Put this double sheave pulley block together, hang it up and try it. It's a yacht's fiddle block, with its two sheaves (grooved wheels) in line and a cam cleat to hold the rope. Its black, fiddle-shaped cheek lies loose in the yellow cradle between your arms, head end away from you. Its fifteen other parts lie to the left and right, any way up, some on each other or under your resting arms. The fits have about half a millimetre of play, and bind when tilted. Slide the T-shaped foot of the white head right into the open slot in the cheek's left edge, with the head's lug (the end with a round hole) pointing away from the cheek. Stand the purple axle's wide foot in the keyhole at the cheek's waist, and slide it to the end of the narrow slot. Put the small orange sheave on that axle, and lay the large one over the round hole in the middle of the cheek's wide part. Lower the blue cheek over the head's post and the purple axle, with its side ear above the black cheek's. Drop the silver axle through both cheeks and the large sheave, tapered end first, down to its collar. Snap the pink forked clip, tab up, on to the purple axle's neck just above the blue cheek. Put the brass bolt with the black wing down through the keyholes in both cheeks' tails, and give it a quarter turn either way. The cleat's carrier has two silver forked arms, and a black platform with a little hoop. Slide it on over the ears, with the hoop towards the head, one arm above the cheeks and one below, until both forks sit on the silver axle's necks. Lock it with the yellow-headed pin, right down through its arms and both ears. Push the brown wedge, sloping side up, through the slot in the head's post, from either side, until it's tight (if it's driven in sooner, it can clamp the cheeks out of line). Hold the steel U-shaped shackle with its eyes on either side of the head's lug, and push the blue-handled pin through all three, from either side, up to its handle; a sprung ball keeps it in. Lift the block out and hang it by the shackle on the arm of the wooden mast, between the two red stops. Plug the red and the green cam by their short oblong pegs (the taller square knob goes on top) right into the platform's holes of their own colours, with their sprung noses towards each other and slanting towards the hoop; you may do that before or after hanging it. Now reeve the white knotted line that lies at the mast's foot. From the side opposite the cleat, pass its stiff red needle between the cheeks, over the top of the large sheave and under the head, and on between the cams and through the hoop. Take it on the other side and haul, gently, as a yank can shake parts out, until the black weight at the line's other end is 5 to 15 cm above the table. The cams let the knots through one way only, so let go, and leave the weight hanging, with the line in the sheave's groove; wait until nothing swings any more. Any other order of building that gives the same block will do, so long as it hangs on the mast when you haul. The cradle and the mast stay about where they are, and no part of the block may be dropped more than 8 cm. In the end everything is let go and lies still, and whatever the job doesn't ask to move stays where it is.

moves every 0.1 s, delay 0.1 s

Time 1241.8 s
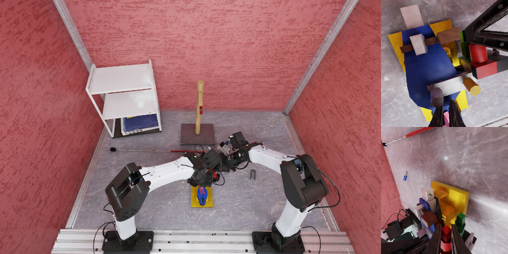C550 R530713355431572499572569499013 L518713336520597513595484475009

R501501495 L497507499
R501502494498501498500 L497507499
R501502493498500498500 L497507499
R501502494498500498500 L497507499
R501502494 L497507499
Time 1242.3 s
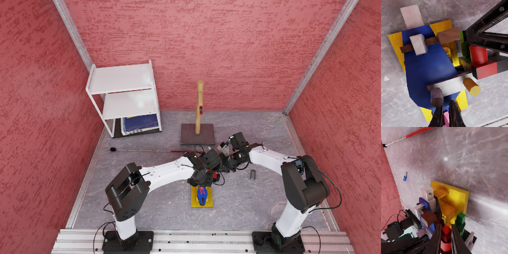C550 R530713354431572500572569499013 L518713336520597513595484475009

R501502494 L497507499
R501502494 L498507499
R501502494 L497507499
R500502494 L497507499
R501502494497500499500 L498507499
R500502495 L497507499
R500502495 L497507499
